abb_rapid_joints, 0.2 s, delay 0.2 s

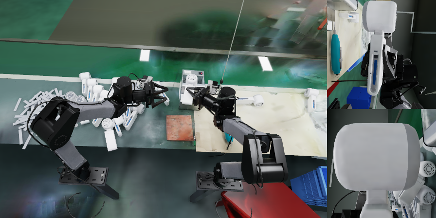R joints 5 76 32 33 -45 79, 352 -157 213, 63 76 -11, -3 -12 -99, 22. L joints -35 96 51 42 43 -90, 314 -43 229, 21 -98 -6, 6 -5 100, 59. Camera -173 -40 851, 55 0 -84, 4 -100 2
T_ROB_R: MoveAbsJ [4.7,75.7,32.4,33.5,-44.8,79.0], vmax, fine, tool0;
T_ROB_R: g_MoveTo 22.0;
T_ROB_L: MoveAbsJ [-34.9,95.8,50.7,41.6,43.0,-90.4], vmax, fine, tool0;
T_ROB_L: g_MoveTo 59.2;

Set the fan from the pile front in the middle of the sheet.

T_ROB_R: MoveAbsJ [-2.4,75.5,43.5,11.6,-41.0,51.9], vmax, fine, tool0;
T_ROB_R: g_MoveTo 0.0;
T_ROB_L: MoveAbsJ [-36.7,105.0,68.4,14.2,26.9,-88.2], vmax, fine, tool0;
T_ROB_L: g_MoveTo 53.2;
